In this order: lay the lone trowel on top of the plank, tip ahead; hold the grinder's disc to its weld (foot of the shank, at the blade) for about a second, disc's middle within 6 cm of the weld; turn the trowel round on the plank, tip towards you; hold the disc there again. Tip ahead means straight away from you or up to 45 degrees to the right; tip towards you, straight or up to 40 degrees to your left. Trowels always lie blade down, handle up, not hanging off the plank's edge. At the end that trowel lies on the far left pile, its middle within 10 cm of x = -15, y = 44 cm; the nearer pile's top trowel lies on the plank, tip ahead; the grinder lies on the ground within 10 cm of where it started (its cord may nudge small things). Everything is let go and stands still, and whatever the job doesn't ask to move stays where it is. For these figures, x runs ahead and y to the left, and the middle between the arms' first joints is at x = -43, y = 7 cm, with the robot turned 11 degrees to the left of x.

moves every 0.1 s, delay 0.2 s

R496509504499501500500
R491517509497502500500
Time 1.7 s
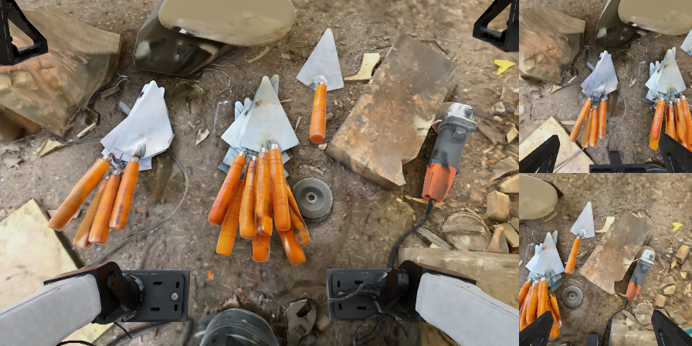C573 R565562309500586550600500501095 L429566307501590544600499502095

R481538520495503500493
R474550530494506500493
R471563540493508500489
R470567546494511499493
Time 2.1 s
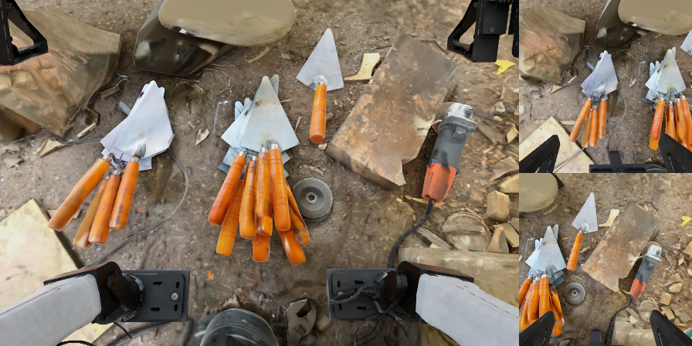C573 R559570310499590544600501502090 L429566307501590544600499502095

R471567549495512499490
R470565549496513499493
R469565550497513500490
R467567549496513501493
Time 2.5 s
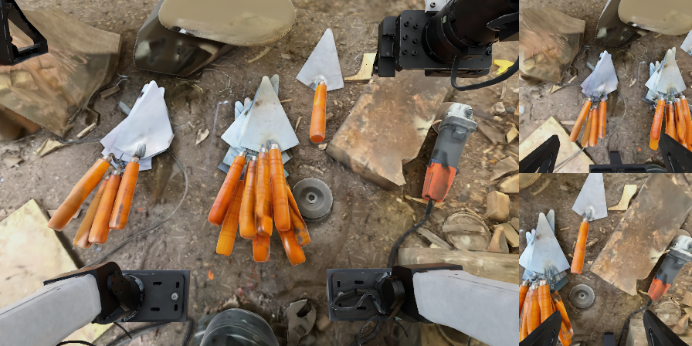C573 R548595321501596529600500497077 L429566307501590544600499502095

R469567545496511501491
R471566543497510501495
R480556539501508501500
R487550536504506501500
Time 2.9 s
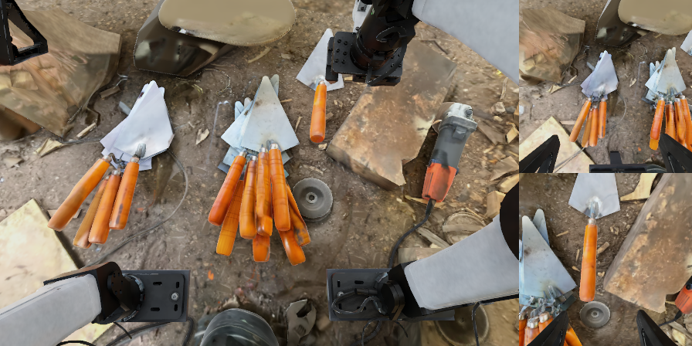C573 R537620332503599517599499488065 L429566307501590544600499502095

R494536528505505500500
R497527522506503500500
R498514515505502500500
R500506510504501499500
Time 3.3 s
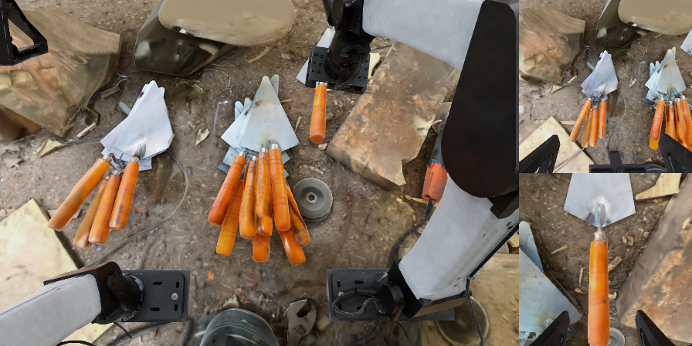C573 R533637340503599515599500483064 L429566307501590544600499502095

R501505504
R501506501
R502506500
R502506499
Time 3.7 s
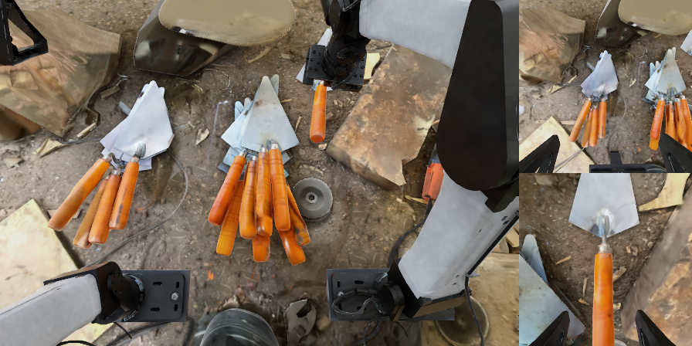C573 R532638343502598519598501482064 L429566307501590544600499502095

R502506499
R501505498
R500503499
hold
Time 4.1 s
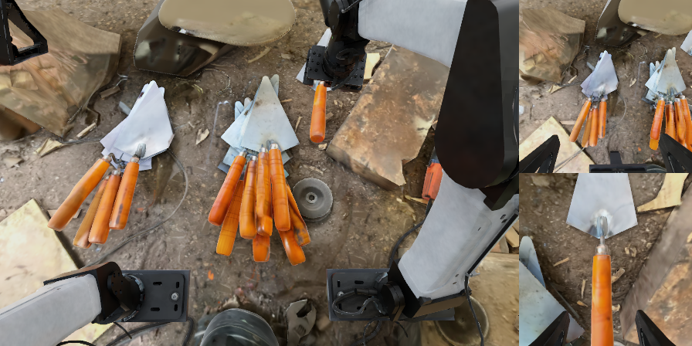C573 R533639343503598519598500482064 L429566307501590544600499502095

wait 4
R500505502
R500511504
R500523509
R500532512
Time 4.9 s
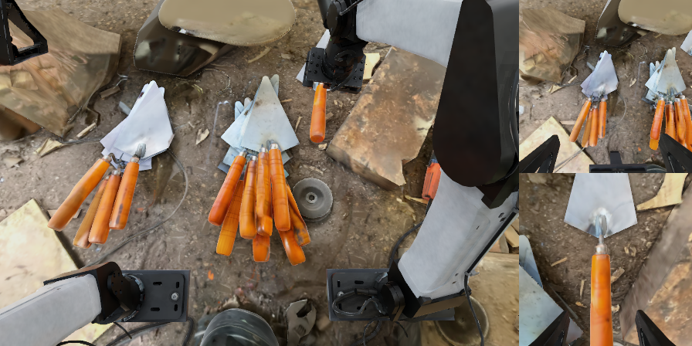C573 R533640343504598518598499482064 L429566307501590544600499502095

R501534514
R501530515
R501523516503500501500
R501518516504499502500
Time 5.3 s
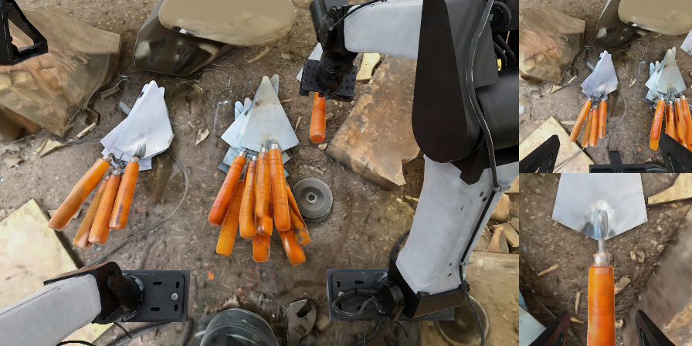C573 R533651344505599515598498482064 L429566307501590544600499502095

R501512515504499502500
R501507514504499502500
R501501511503499501500
R501498510503499501500
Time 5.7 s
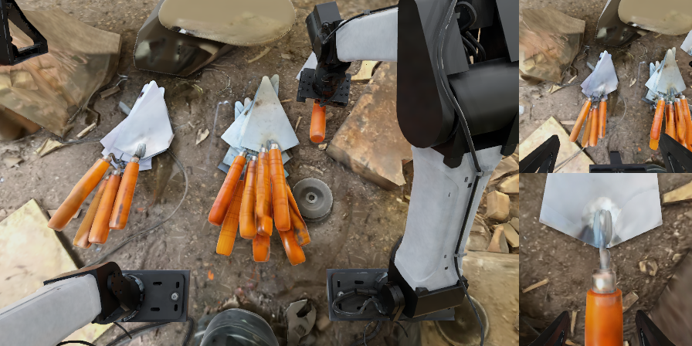C573 R533659345505599516598498482064 L429566307501590544600499502095

R501497508
R501496508
R502497507501499501460
R502497506501499501460
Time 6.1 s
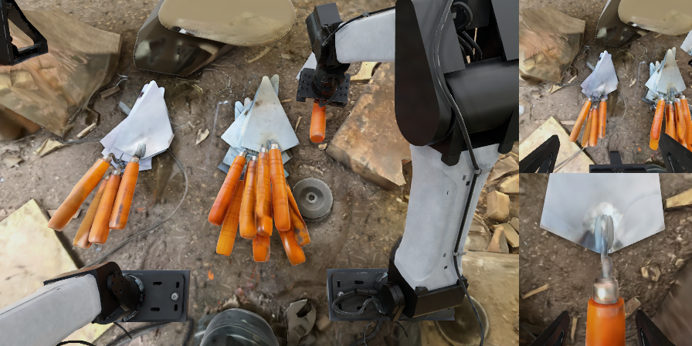C573 R532660346504598517598499482064 L429566307501590544600499502095

R502497505501500501460
R501498503501500501474
R500498503501500501475
R500498503501500501475
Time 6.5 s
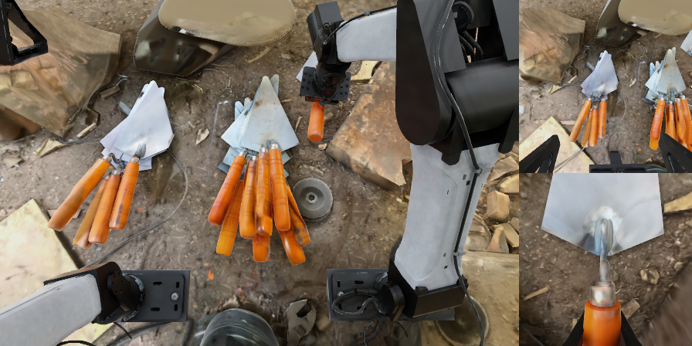C573 R533660347504598518598499483027 L429566307501590544600499502095

R500490503
R499482502
R499462502
R499443501
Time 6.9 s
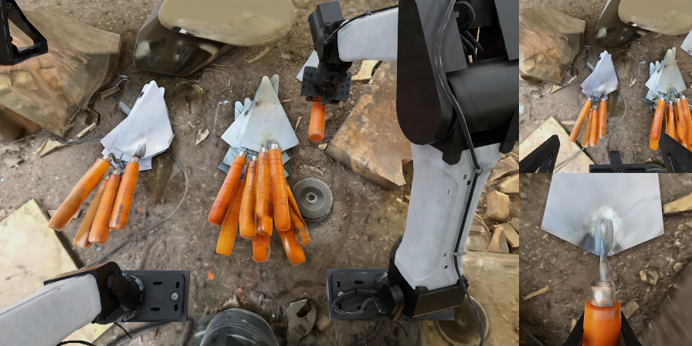C573 R533659347504598518599499483027 L429566307501590544600499502095

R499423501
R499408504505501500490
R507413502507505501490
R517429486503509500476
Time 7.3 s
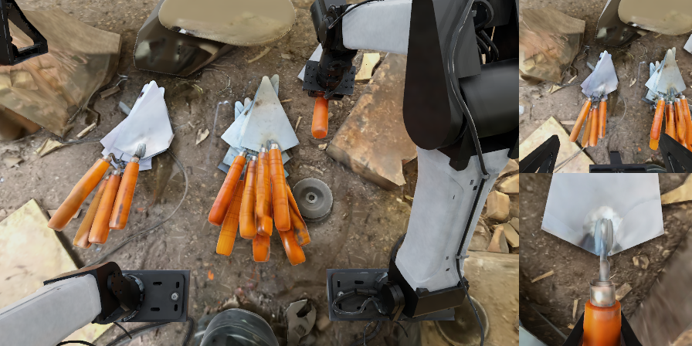C573 R533650347504599514599499483026 L429566307501590544600499502095

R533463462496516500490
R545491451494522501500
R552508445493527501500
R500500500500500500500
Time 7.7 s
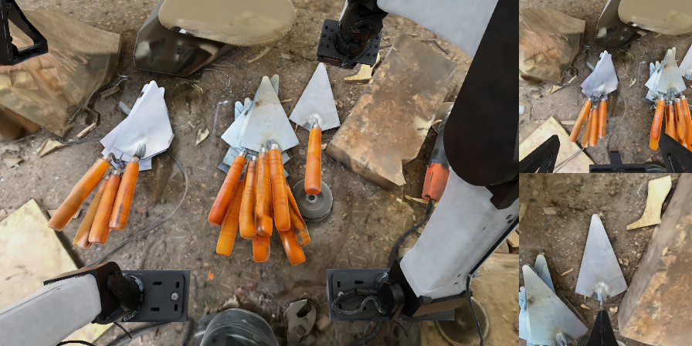C573 R539630347503598522597503475000 L429566307501590544600499502095

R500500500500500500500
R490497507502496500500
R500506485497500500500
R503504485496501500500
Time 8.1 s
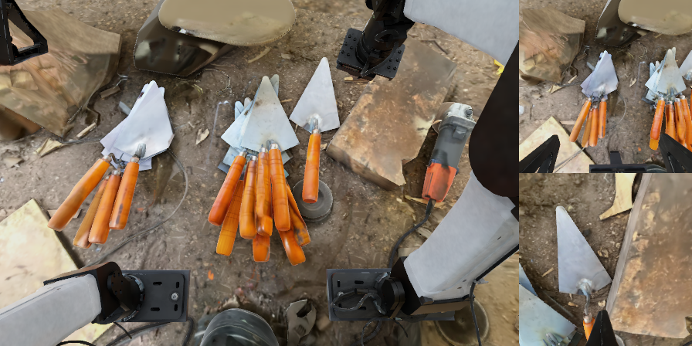C573 R546631343505598519594502465000 L429566307501590544600499502095

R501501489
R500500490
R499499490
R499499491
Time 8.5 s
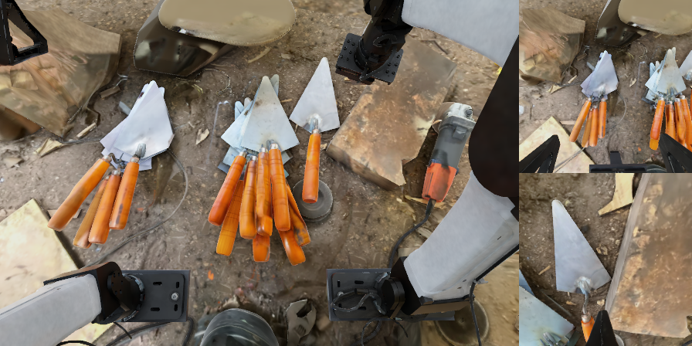C573 R546632342505598517593502464000 L429566307501590544600499502095

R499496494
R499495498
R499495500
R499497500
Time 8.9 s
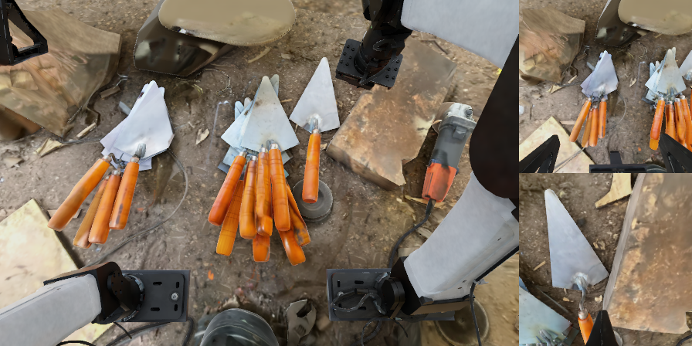C573 R546633339505599515593501464000 L429566307501590544600499502095

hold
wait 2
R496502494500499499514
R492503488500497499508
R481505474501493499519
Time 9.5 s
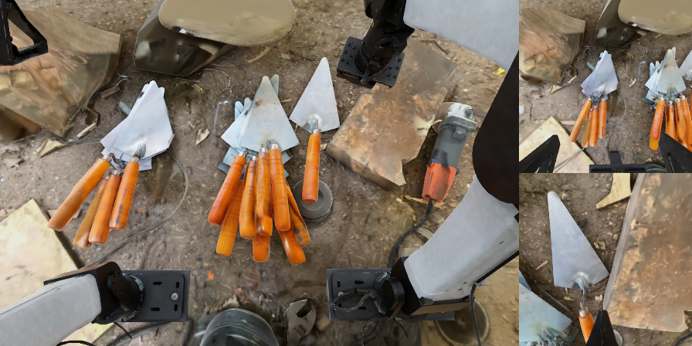C573 R546632339505599515593501464001 L429566307501590544600499502095

R471505467503490499512
R465506461505487498525
R463507462506487498517
R469512471506490498516
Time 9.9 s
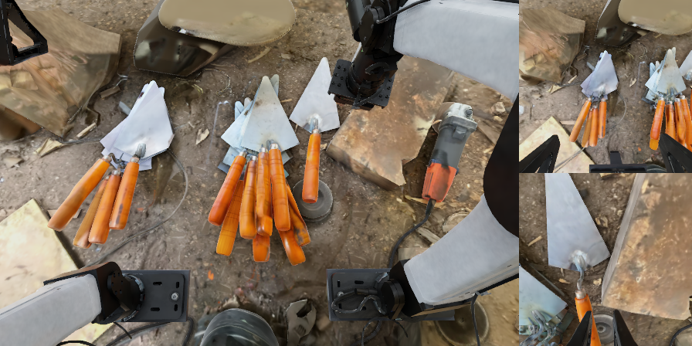C573 R540634327504599513596500472026 L429566307501590544600499502095

R475516479506493499508
R484516492506497499505
R491514500505499499500
R495506509505501499500
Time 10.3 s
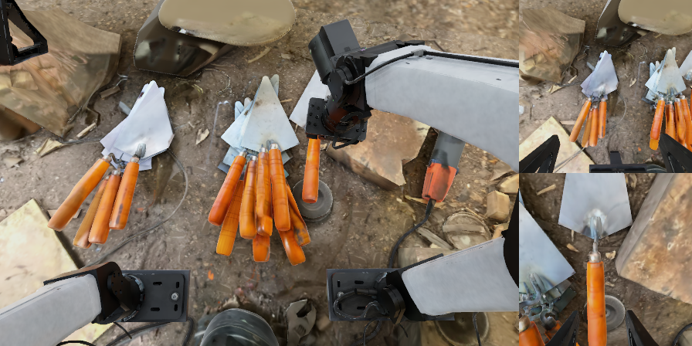C573 R530639313503599514599499485046 L429566307501590544600499502095

R497503511505501499500
R499503508503501499500
R499503506
R500503504
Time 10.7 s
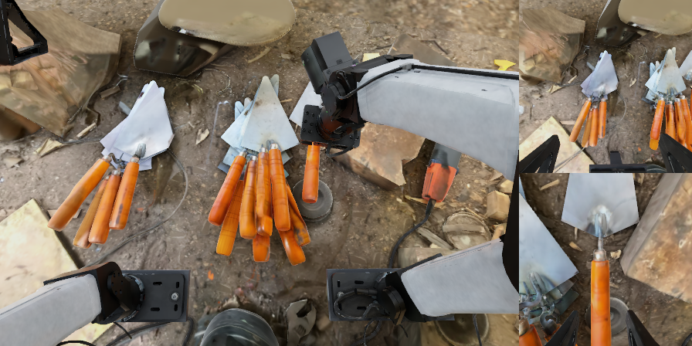C573 R529640313502599517599500485046 L429566307501590544600499502095

R500503504
R500503503
R500504502
R500504501
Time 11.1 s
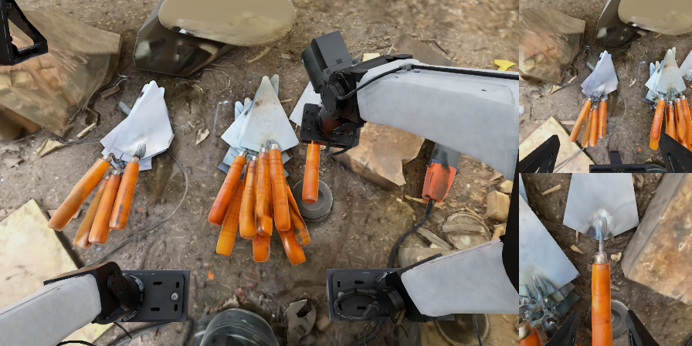C573 R529640314503598519599500484046 L429566307501590544600499502095

R500503500
hold
hold
hold
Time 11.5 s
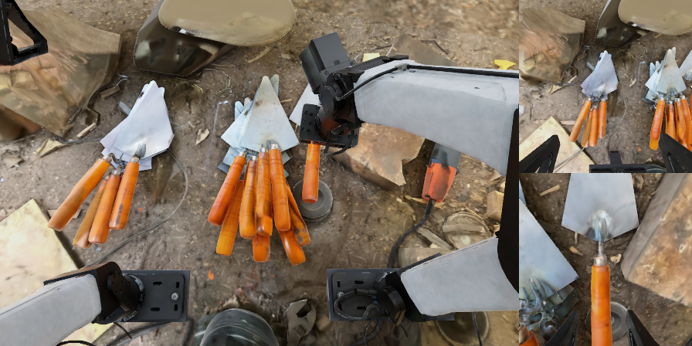C573 R529641314504598519599499484046 L429566307501590544600499502095

R500503500
R499507499
R499515497
R499523495
R500527494500499500495
R500527496500499500495
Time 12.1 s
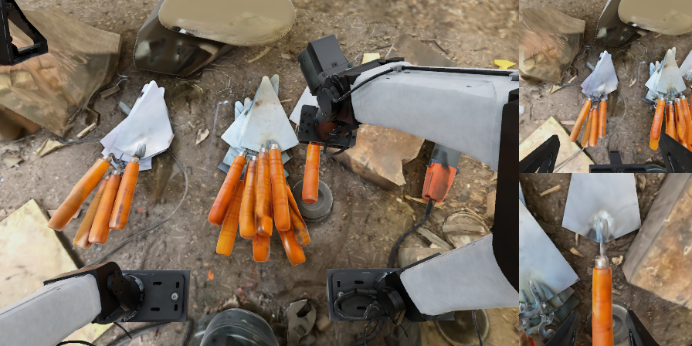C573 R528643314504598519599499484046 L429566307501590544600499502095

R499522501
R499518505
R499517505
R500517505
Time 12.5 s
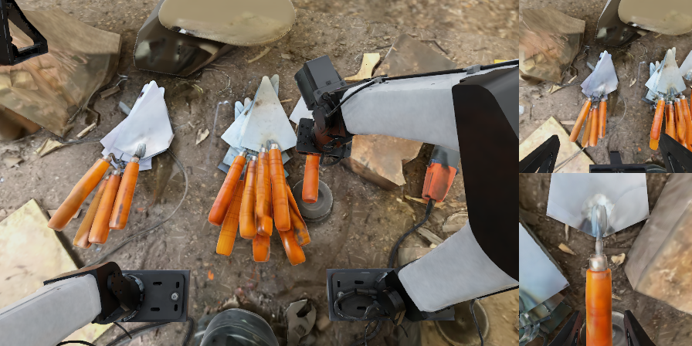C573 R528652312504598517599499485042 L429566307501590544600499502095

R501517503
R502516502
R502512501
R502509501
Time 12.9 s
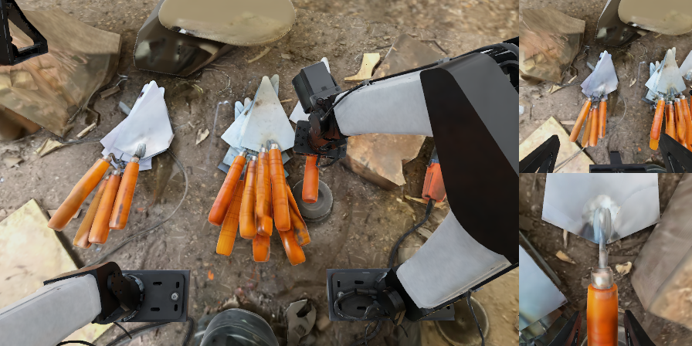C573 R528657314504598518599499485042 L429566307501590544600499502095

R502505500
R503503499
R503502498
R503502497
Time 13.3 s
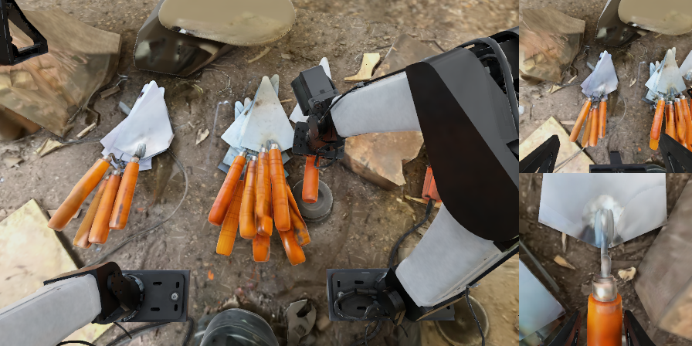C573 R527659315503598519599500485042 L429566307501590544600499502095

R503502497499499500460
R503502497499499500460
R501502498499499500474
R501501498499500500474
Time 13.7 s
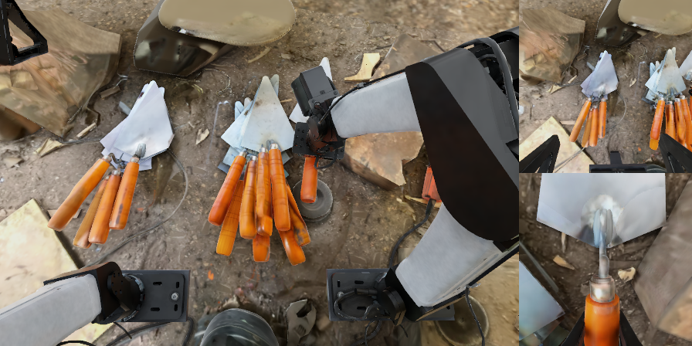C573 R528659315504598519599499485027 L429566307501590544600499502095

R501501498499500501474
R501497499
R500493500
R499483503
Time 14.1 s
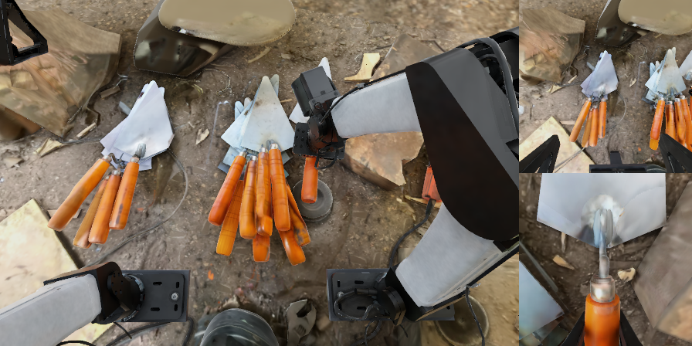C573 R528660315503598519599499486027 L429566307501590544600499502095

R499472507
R498457512
R499445515
R500431520504502500490
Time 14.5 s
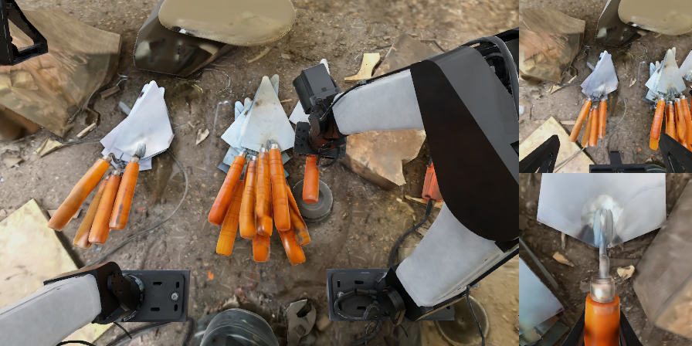C573 R528658314503599516599499487027 L429566307501590544600499502095

R501423523506502500490
R508427522505505500490
R516435518504508500490
R534456512500515501490
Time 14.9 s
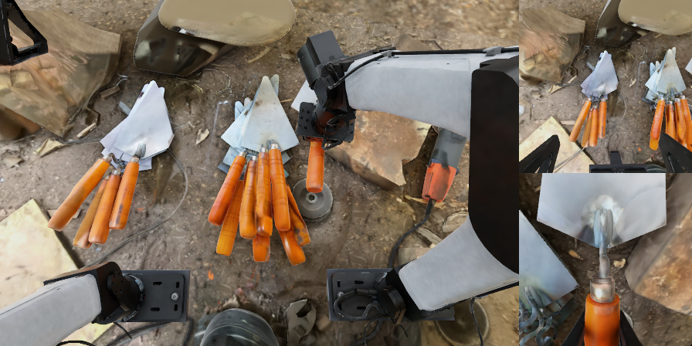C573 R528643317503599514599499486027 L429566307501590544600499502095

R546472507498521502490
R555483506497527504490
R556488508498529505490
R552490513500529506490
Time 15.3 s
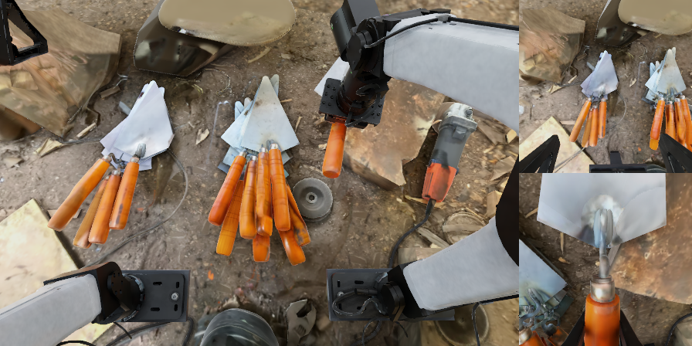C573 R540635319504600508595499470027 L429566307501590544600499502095

R549494514500528506490
R536494514501521505490
R525493513502516504490
R512489513504509502490
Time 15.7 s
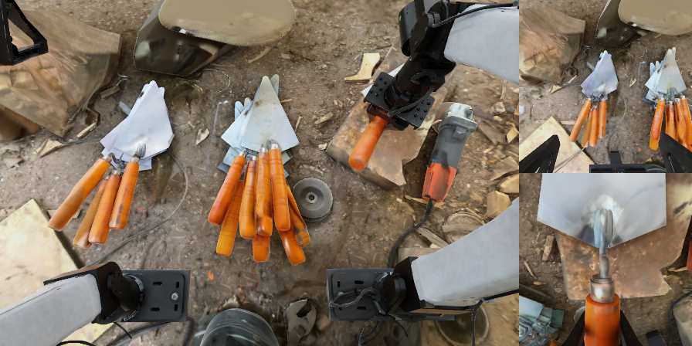C573 R559636319500600501582500442027 L429566307501590544600499502095

R502487514505504501490
R499487514505502500490
R500487514505502500490
R500487514505502499490
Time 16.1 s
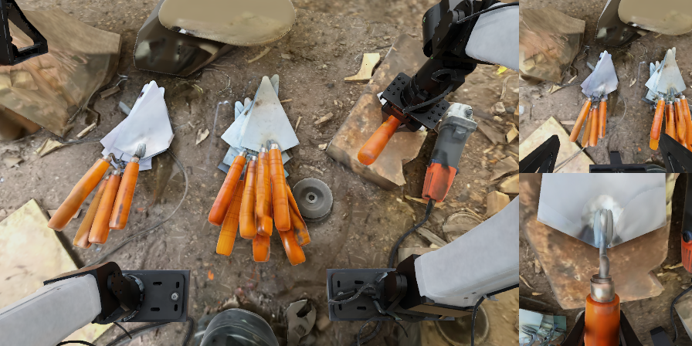C573 R564637319498600499576501435027 L429566307501590544600499502095

R500487514505502499490
R501489512504501499490
R500492507503501499490
R499495503
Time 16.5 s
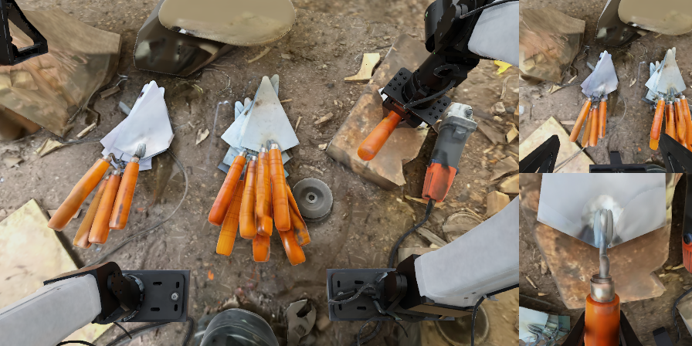C573 R564635321497600501575503434027 L429566307501590544600499502095

R499497500
R500497500
R501498501
R501498501
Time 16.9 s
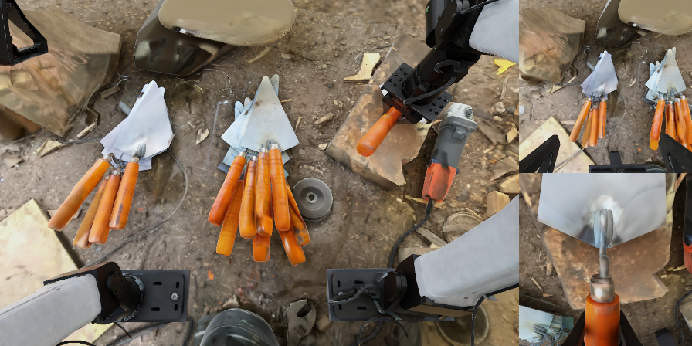C573 R563634322498600502574503433027 L429566307501590544600499502095

R501498501
R501498501
R501498501
R501498501
R501498501
R501498501
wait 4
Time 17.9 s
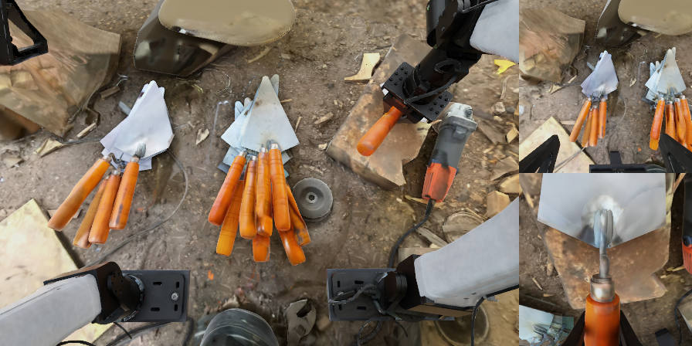C573 R564634322498600503574503433027 L429566307501590544600499502095

R500504500
R501508500499499500490
R501516499498498501490
R501523497497497501490
R501527496496497501490
R501530493494498501490
R501526492494498501490
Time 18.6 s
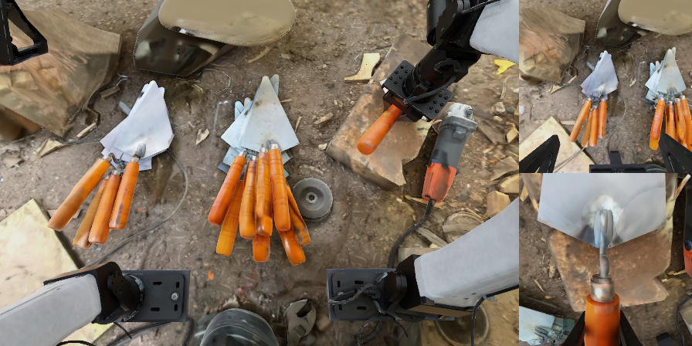C573 R564634324498600505575504434027 L429566307501590544600499502095

R501521492495499501490
R500517493495499501536
R500516493495499501536
R500516492495499501529
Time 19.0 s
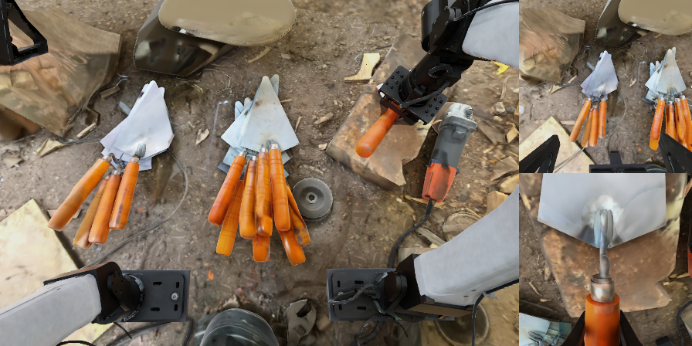C573 R564637324498600504576504435030 L429566307501590544600499502095

R499516490494499502500
R498515489494499502500
R497513489494500502500
R498508491496500502500
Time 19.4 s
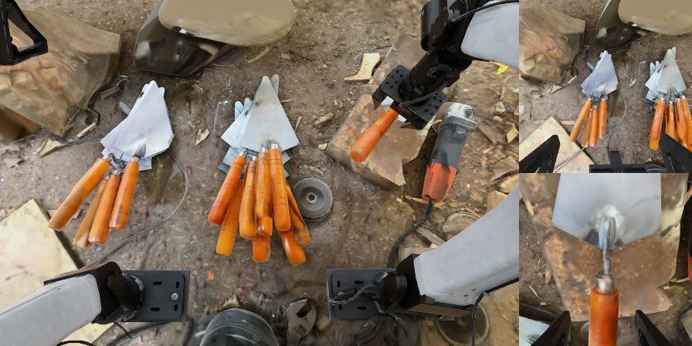C573 R564638324499600504577503436062 L429566307501590544600499502095

R498496494498500502500
R499486496
R504471497500499500500
R510456498503498499500
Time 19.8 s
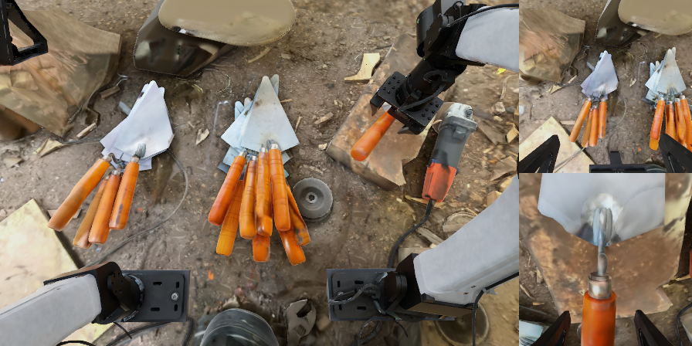C573 R564641322498600501577502436062 L429566307501590544600499502095

R532452499510494494506
R551455496516490490506
R570469492520485485509
R579483488521481483506
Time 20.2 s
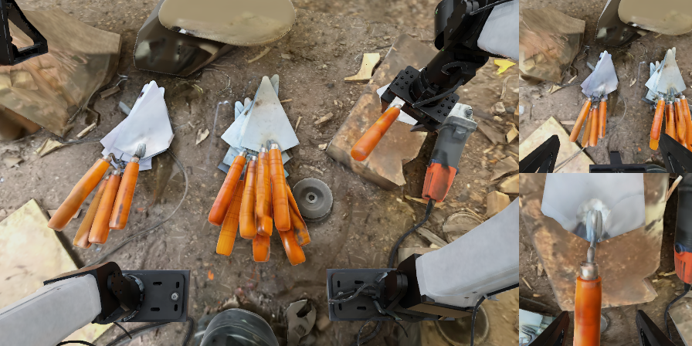C573 R569633321499600503578502438066 L429566307501590544600499502095

R579492494523478482509
R577492503526476482506
R558499513524478485505
R541506519522481487500
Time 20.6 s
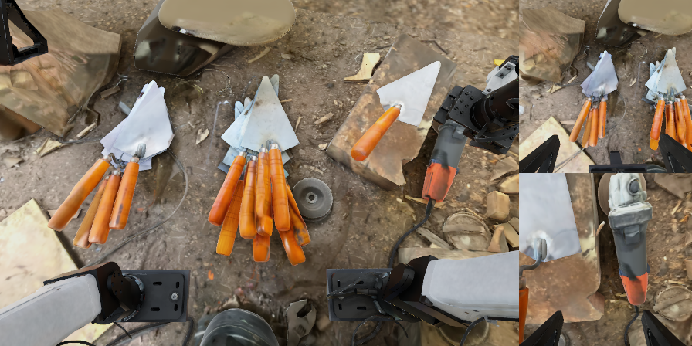C573 R594631312510598518584502446077 L429566307501590544600499502095

R521507522517485490500
R509510521512489494500
R506503519509493496500
R505497516508496496500
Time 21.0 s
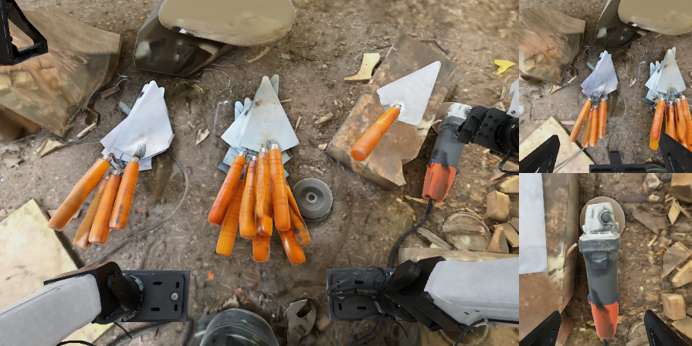C573 R606637311515593534591501458080 L429566307501590544600499502095

R504493514507497497500
R502493511505498498500
R501493509505499499500
R501494509504499499500
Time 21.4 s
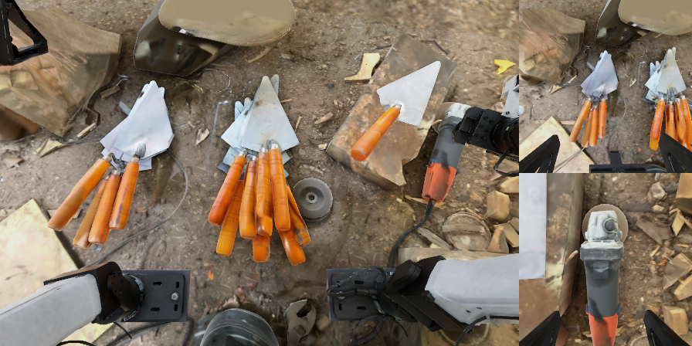C573 R607638313515592537592500462080 L429566307501590544600499502095

R502494508504499499500
R501495505503500499500
R501496504
R501497502
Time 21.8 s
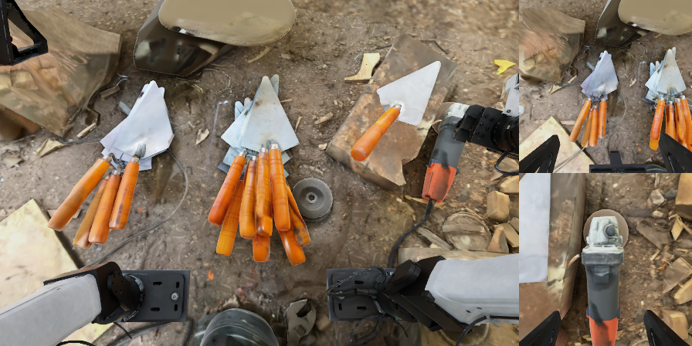C573 R607638314516591540593500463080 L429566307500590544600499502095

R500498501
R500498500
R500498500
R500498500
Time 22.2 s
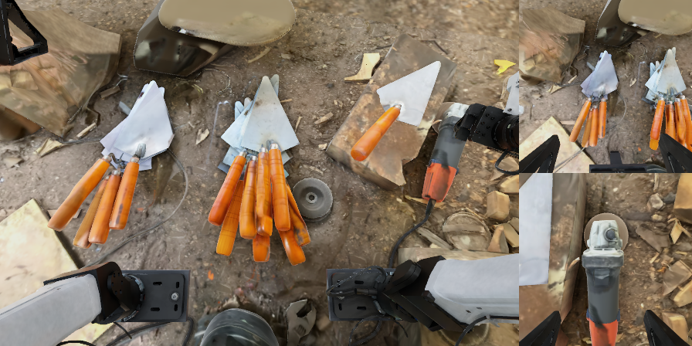C573 R607637315516590541593500463080 L429566307500590544600499502095

R500498500
R500498500
hold
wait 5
R500508501
